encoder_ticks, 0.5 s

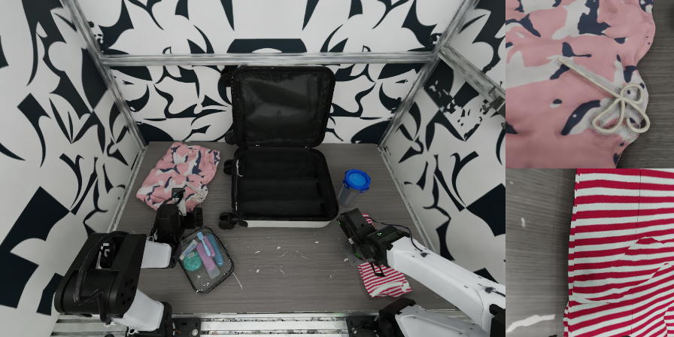R joints 24 69 34 -45 24 7, 208 -287 59, 30 -31 -90, 19 -90 38, 36. L joints -2 92 19 46 -2 1, 370 298 60, 88 0 -47, -1 -100 -3, 94. Camera -50 65 800, 63 -1 -78, -1 -100 1
2320,2830,2432,1533,2321,2132,36,2021,3098,2260,2566,2028,2058,94

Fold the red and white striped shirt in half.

2378,2779,2572,1317,2329,2196,36,2021,3098,2260,2566,2028,2058,94
